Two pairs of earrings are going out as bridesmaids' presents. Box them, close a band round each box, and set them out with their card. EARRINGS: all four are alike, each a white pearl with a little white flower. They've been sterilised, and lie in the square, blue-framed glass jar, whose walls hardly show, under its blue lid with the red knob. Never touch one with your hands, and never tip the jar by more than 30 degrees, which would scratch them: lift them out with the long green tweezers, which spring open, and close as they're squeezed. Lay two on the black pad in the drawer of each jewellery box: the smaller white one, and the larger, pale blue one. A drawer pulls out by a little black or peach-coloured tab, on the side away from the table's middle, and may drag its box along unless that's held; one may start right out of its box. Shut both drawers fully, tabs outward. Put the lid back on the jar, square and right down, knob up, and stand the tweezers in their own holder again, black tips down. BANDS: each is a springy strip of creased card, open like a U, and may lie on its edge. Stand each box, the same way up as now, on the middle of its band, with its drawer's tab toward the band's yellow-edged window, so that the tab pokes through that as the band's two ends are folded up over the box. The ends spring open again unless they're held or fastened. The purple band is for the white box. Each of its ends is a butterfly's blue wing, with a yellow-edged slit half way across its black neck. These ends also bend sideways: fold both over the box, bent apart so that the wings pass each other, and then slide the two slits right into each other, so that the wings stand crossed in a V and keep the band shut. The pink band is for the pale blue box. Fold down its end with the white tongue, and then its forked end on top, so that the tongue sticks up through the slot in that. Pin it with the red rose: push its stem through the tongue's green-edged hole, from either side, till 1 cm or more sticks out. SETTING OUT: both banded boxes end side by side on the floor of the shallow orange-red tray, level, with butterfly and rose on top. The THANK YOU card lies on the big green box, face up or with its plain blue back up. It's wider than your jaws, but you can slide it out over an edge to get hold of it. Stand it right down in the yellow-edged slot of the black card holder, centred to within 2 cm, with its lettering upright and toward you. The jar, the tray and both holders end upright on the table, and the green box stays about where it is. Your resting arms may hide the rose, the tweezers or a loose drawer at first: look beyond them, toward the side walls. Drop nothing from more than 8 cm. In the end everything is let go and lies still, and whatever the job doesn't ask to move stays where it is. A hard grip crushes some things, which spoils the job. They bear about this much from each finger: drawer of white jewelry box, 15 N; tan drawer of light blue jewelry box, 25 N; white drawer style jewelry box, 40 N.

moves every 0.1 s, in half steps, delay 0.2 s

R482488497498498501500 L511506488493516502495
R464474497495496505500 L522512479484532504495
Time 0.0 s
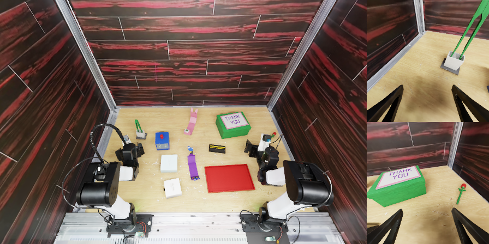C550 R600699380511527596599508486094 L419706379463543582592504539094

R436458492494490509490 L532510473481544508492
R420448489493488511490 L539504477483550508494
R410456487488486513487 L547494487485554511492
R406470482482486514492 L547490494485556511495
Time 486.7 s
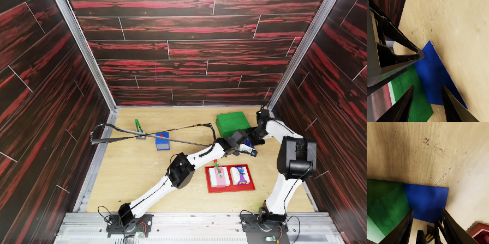C550 R596710387495597525516525405054 L582712384555566550469573439055

L498506499
R502516486 L496500491
R505528474496502499500 L492492481
R504540468494502498500 L487490470
R504546468492500498500 L485478461
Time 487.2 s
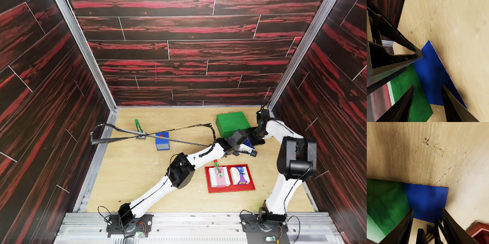C550 R596711385495597524516524404054 L581714383555567550468572439055

R505542481 L483480456
R505538489 L485482455
R505534495 L494486459
R505534495 L500492469
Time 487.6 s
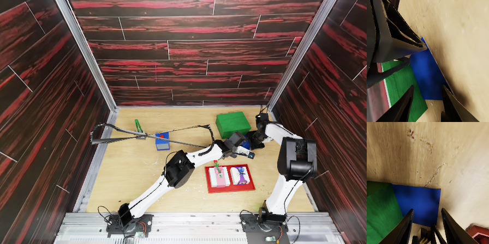C550 R596714383495597522516523404054 L578714380554567550468572438055

R504534493 L502498478
R504538491 L501504480
R504538486494500498500 L499510479
R504536486492500498500 L499516479
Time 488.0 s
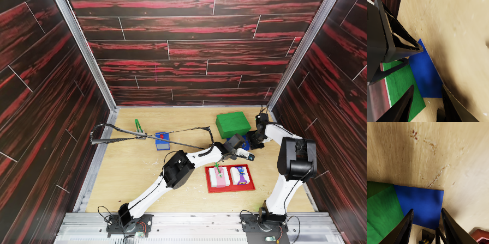C550 R596715384495597524516525405054 L578714379556566551469573439055

R504536485492500500500 L497516479
R504534486492500500500 L495516478495500505500
R504534486492500498500 L495516478495500505500
R504534486492500500500 L495516478495500505500
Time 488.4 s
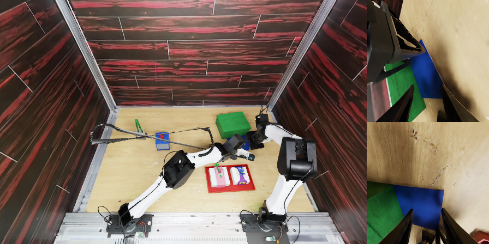C550 R596715384495597525516525405054 L579714379556565551470574440055

R504534486492500500500 L495516478495500505500
R504534486492500500500 L495516478495500505500
R504534486492500500500 L495516478495500505500
R504534486492500500500 L493516478497500505500
R504532486492500500500 L493514478496500507500
R503526488492500498500 L495516480494502507500
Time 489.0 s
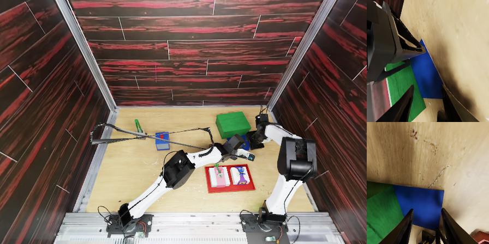C550 R596716384495597524516525405054 L579714379557564552471575440055

R504512493 L494516484494502507500
R505508497 L494516484494502507500
R505508497 L494516484494502507500
R505508497 L494516484494502507500
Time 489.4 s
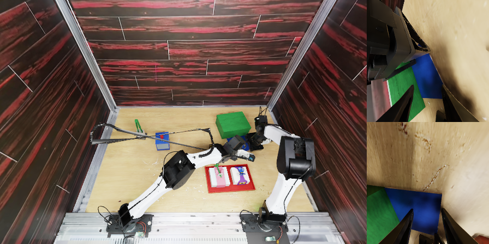C550 R596718383495597522516523404054 L579714378556564552472575440055

R505508497 L494514484494502507500
R505508497 L494514484494502507500
R503508497 L494514484494502507500
R505508497 L494514484494502507500
R505506497 L493514486496502507500
R505508497 L495514486496502507500
R505508497 L494514490496502507500
R505508497 L493514494497502505500
R505508497 L495514495497502505500
R505508497 L495514495497502505500
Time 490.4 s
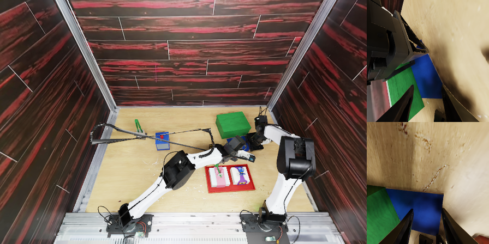C550 R596718383495597522516523404054 L579714377556565552471574439055

R503506497 L493514494497502505500
R503506497 L493514494497502505500
R503506497 L493514494497502505500
R505506497 L493514494497502505500
R503506497 L493514494497502505500
R503506497 L495512495497502505500
R503506497 L495512495
R505506497 L497510497
R503506497 L497512497
R503506497 L497512497
R503506497 L497510497
R503506497 L497510497
R503506497 L497510497
R503506497 L497512497
R503506497 L497510497
R503506497 L497510497
R502508499 L497510497
R503512503 L497510497
R502512507 L497510497
R501514511 L497510497
R500514515 L497510497
R499512518 L497510497
R501510519 L499510498
R501508521 L499510498
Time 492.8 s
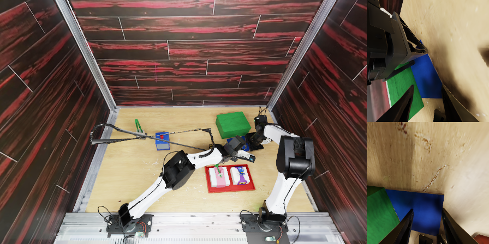C550 R596719383495598520516520403054 L578714377556565552471574439055

R500508523 L499510498
R500506523 L498510499
R500506523506502500500 L498510499
R500506523506502500500 L498510499
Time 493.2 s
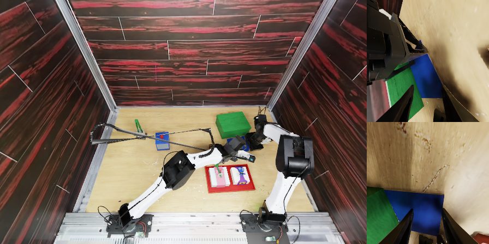C550 R596719383495598518516519403054 L578714376556565551470573439055

R500506523506500500500 L498510499
R500506523506500500500 L498510499
R500506523508500500500 L498510499
R500506523508500500500 L498510499
R500506523508500500500 L498510499
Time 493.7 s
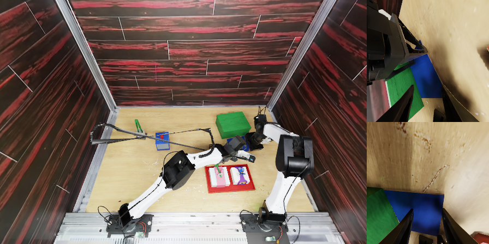C550 R596719383495598518516519403054 L578714376556565551470573439055

R500506523508500500500 L498510499
R500506523508500500500 L498508499
R500506523508500500500 L498508499
R500506523508500500500 L498508499
R500506523508500500500 L498508499
R500506523508500500500 L498508499
R501506521508500500500 L500496500
R502506517508500500500 L500484500
R500506516508500500500 L500476500
R500506515508500500500 L500466500
R500506516508500500500 L506456508506498493500
R500508516508500500500 L506454510506498491500
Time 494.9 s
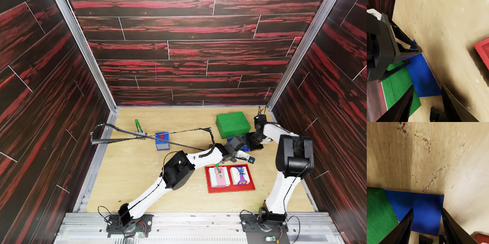C550 R596719383495598518516519403054 L577715374553570548465569437055

R499508518508500500500 L508458510506496491500
R499508518508500500500 L508464510508496492500
R499508518508500500500 L508474510508498492500
R501508519508500500500 L509482513509496490500
R499506518508500500500 L508490510506496491500
R499506518508500500500 L508498510506496491500
R499506518508500500500 L508504510506496491500
R499504518508500500500 L508510510506496491500
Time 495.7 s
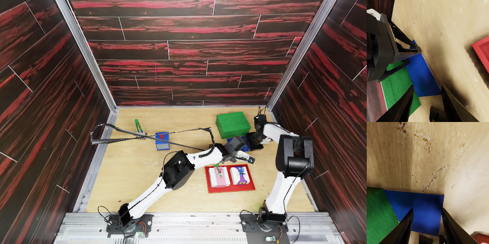C550 R596719383495598518516519403054 L577715374554570548466570437055

R499504518508500500500 L508510510506496493500
R499504518508500500500 L506510510505496495500
R499504518508500500500 L504510509505496495500
R499504518508500500500 L504510509505496495500
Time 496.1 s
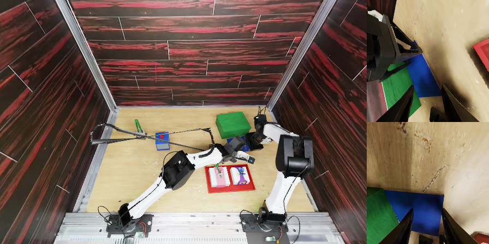C550 R596719383495598518516519403054 L577715375554569548466570437055

R499504518508500500500 L504510509505496495500
R499504518508500500500 L504510509505496495500
R499504518508500500500 L504510509505496497500
R501504519508500500500 L504510509505496497500
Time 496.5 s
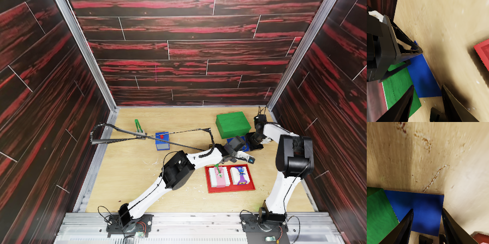C550 R596719383495598518516519403054 L578715375555568548467571438055

R501504519508500500500 L502510509505496497500
R499504518508500500500 L502510509505496497500
R499504518508500500500 L504510509505496497500
R499504518508500500500 L502510509505496497500
R501504519508500500500 L502510509505496497500
R500504516508500500500 L502506509505496497500
R500502515508500500500 L502502509505496497500
R501498513508500500500 L502504509505496497500
R502494509508500500500 L502502509505496497500
R502490509508500500500 L502502509505496497500
R502486507508500500500 L502502509505496497500
R502482509506500500500 L502502509505496497500
R502478509506500500500 L502502509505496497500
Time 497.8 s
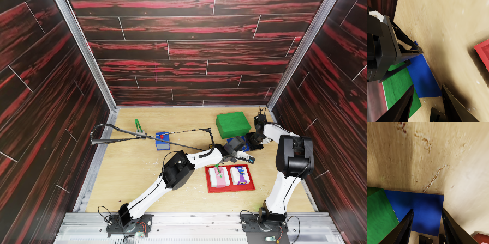C550 R596719383495598518517519403054 L578715375555568548467571438055

R502476507506500500500 L502502509505496497500
R502472507506500500500 L502502509
R502468507506500500500 L502504509
R502464509506502500500 L502502509
R502458509506502500500 L502502509
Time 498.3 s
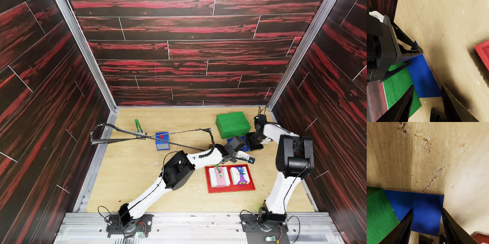C550 R596719383495598518517519403054 L578715375555568549467571438055

R499454510508502500500 L502502509
R496446514510500503500 L503504511
R496440515510500503500 L504504516
R495436519512500503500 L507504520
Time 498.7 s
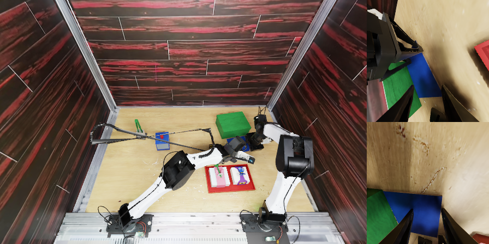C550 R597719382497598517517517403054 L578715375555568549467571438055

R495434519512500503500 L508502523
R494434517511500505500 L509502529
R492432514511500505500 L508504531
R492432516511500505500 L509504536
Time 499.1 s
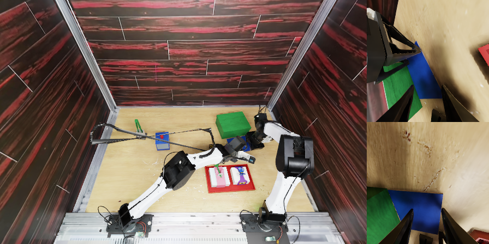C550 R597716383497599517517517403054 L579715375555568549467572438055

R492434514511500505500 L509504536
R492434514512500503500 L506504539
R492436514512500503500 L503504542
R492438514512500503500 L500504546
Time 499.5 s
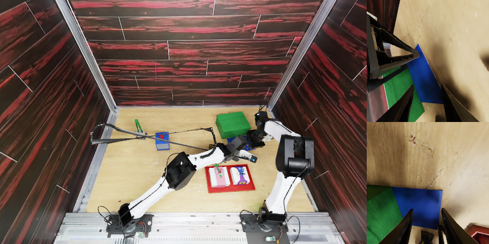C550 R597714384498599517517517403054 L582715377556567549467572439055

R490438514514500504500 L496506547
R490442514513500505500 L494506546
R491444512513500505500 L491506549502494499500
R490442514513500505500 L487506548503492497500
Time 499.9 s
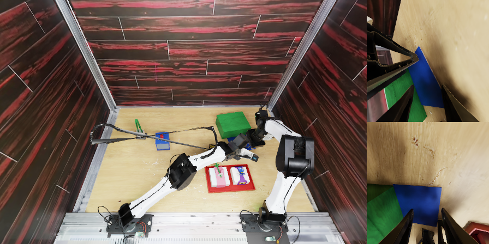C550 R597713384498599516517516403054 L584715378556568547466571439055

R490442514514500504500 L485506548505492497500
R490444514514500504500 L482504547505492497500
R491446512514500504500 L482506547505492497500
R491446512514500504500 L482506547507490498500
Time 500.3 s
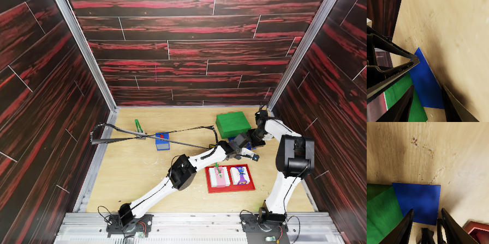C550 R597712384498599516517516403054 L585715378557568546465571438055

R491446512514500504500 L482506547507490498500
R491446512513500505500 L482506547507490498500
R491446512515500506500 L482506547507490498500
R490450514513500505500 L482506547507490498500
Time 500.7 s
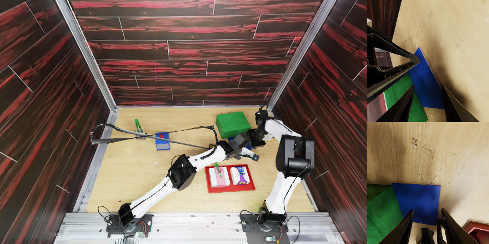C550 R597711384498599516517517403054 L585715378557568546465570438055

R491458512511500505500 L482506547507490498500
R491464512511500505500 L482506547507490498500
R491466510509500504500 L482506547507490498500
R491466510509500504500 L482506547507490498500
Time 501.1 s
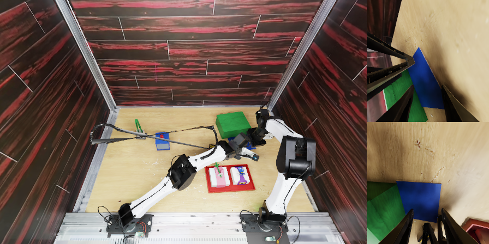C550 R597710384498598518517518403054 L585715378557568546465570438055

R491466510509500504500 L482506547507490498500
R491466510509500504500 L482506547507490498500
R491466510509500504500 L482506547507490498500
R491466510509500504500 L482506545507490498500
R491466510509500504500 L482506545507490498500
R491466510509500504500 L482506547507490498500
R491468510509500504500 L482506545507490498500
R492476508507500504500 L482506545507490498500
R493490504 L482506545507490498500
R494500500 L484506545507492498500
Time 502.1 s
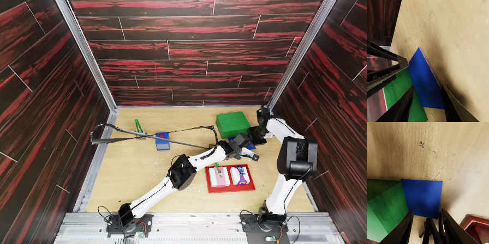C550 R597706385497598521517521404054 L585715378557568546465570438055

R496500501 L482506545505492497500
L484506545507490498500
R496500501 L482506547507490498500
R496500501 L482504547507490498500
R496500501 L482506547507490498500
L482506547507490498500
R500500500 L500500500500500500500
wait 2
L494500509
R502516499 L493500511
R505534495 L496500507
R510550492 L496500507
R514562487 L496500507
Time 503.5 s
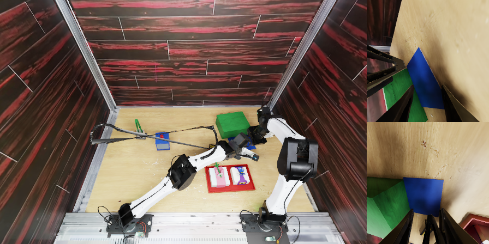C550 R596707385496598522517522404054 L585715378557568546465570438055

R515558491 L496500507
R513552497502500501500 L496500507
R508548500 L496500507
R506548500 L496500507
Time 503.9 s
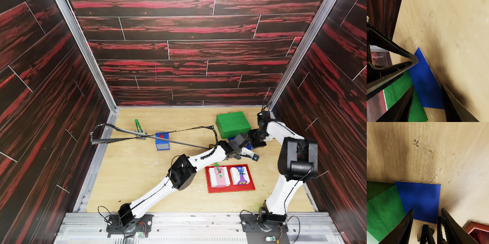C550 R598712384496597523516523404054 L585715378557568546465570438055

R504544499 L499500504
R505544497
R504548493494498500500
R503552488492498500500
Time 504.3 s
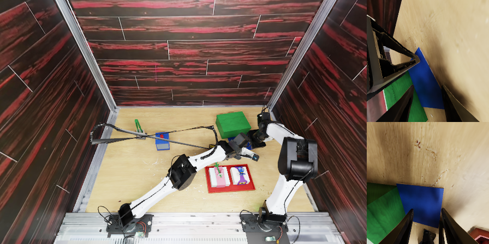C550 R598713385496597526516526405054 L585715378557568546465570438055

R503552488492498500500
R503550490492498500500
R502546494492498500500
R501544496491498502500
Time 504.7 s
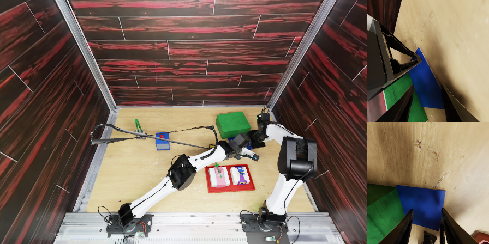C550 R598715386496597526516526405054 L585715378557568546465570438055

R500540500491498502500
R498534506494498500500
R499526510
R499520512
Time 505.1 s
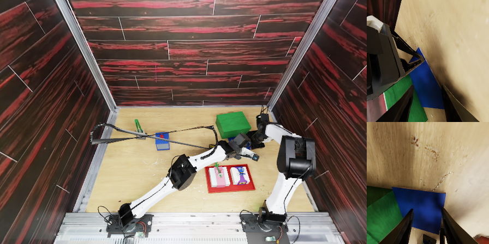C550 R598717386496597524516525404054 L585715378557568546465570438055

R500520508
R499522504494500500500
R499526498492500500500
R499528496492500500500
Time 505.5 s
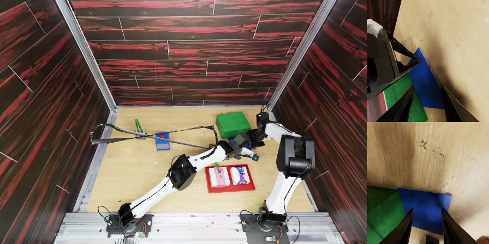C550 R598716388496596526516526405054 L585715378557568546465570438055

R500530494492500500500
R500530494492500500500
R500530494492500500500
R500530494492500500500
R500530494492500500500
R500530494492500500500
R502524494492500500500
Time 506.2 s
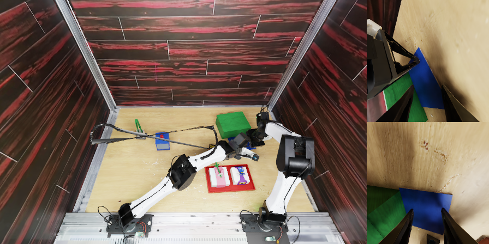C550 R598717388496597525516525405054 L585715378557568546465570438055

R501516496
R501514496
R501514496
R501514496
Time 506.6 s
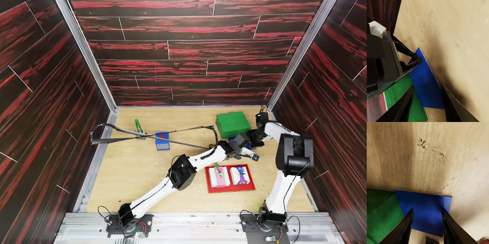C550 R598717388496597523516524404054 L585715378557568546465570438055

R501514496
R501514496
R501514496
R501514496
R501514496
R501514496
R501502496
R501488496
R502484486
R504480476
R506484469
R506486460
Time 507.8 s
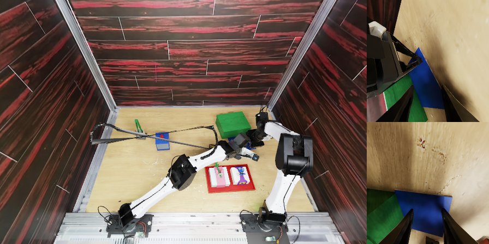C550 R598717388496597523516523404054 L585715378557568546465570438055

R502492461
R504498468
R504502476
R504508478
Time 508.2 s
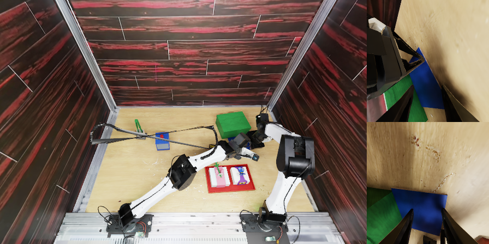C550 R598717386496597524516524404054 L585715378557568546465570438055

R504512478
R504514476
R504518476
R504522476
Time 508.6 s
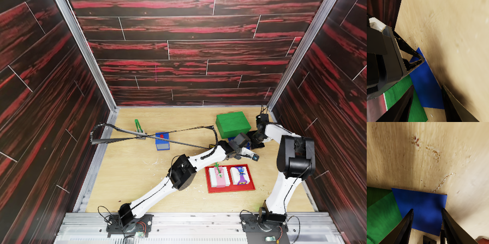C550 R598717386496597524516525404054 L585715378557568546465570438055

R504522476
R504522476
R504522476
R504522476
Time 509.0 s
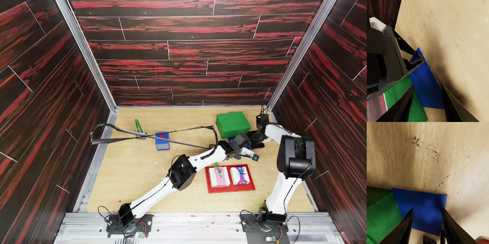C550 R598717386496597525516525405054 L585715378557568546465570438055

R504522476
R504522476
R504522476
R504522476
R504522478
R504522476
R504522476
R504522476
R504522476
R504510476
R504498476
R504488476494500500500
R505476474
R505466472
R507456467
R509454475
R509452488506500500500
R507454498509498498500
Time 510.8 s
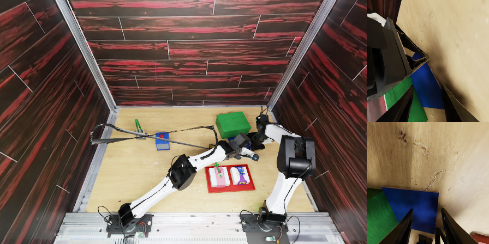C550 R598717381495598518516519403054 L585715378557568546465570438055

R506458500509498498500
R506460500509498498500
R506460502509500498500
R506460502511500499500
